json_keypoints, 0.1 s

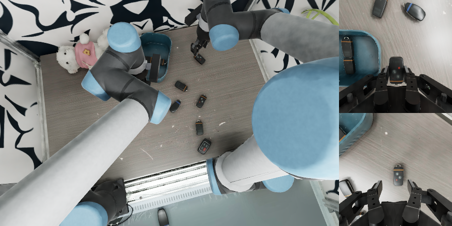R 551 -241 92, -1 0 -100, 51 -86 -1, 53. L 439 49 116, 0 0 -100, -94 35 0, 30. Camera 160 3 744, 20 -5 -98, -24 -97 0
{"right": {"points": [551.3, -241.3, 211.9, 531.9, -209.2, 92.1, 569.1, -272.3, 91.6]}, "left": {"points": [439.5, 49.7, 236.5, 416.0, 58.0, 116.5, 462.4, 40.4, 116.5]}}

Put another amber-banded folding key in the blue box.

{"right": {"points": [548.7, -254.2, 210.5, 531.5, -221.7, 90.5, 566.8, -285.8, 90.4]}, "left": {"points": [516.2, 38.6, 226.7, 506.5, 42.0, 106.7, 525.4, 34.5, 106.6]}}
